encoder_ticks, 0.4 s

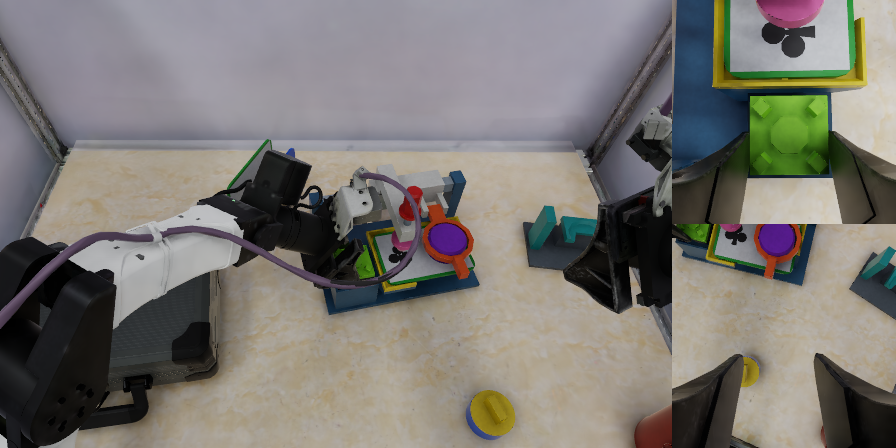R joints -3 61 81 -61 -20 -19, 268 -273 320, 71 32 -62, 42 -91 2, 51. L joints -30 120 88 -14 37 32, 411 -34 96, 17 -80 -58, -98 -21 1, 56. Camera 8 5 719, 61 -2 -79, -1 -100 2
2017,2738,2966,1359,1819,1833,51,1703,3412,3049,1891,2468,2413,56

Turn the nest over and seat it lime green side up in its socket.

2017,2738,2966,1358,1819,1833,50,1703,3418,3042,1898,2467,2413,14
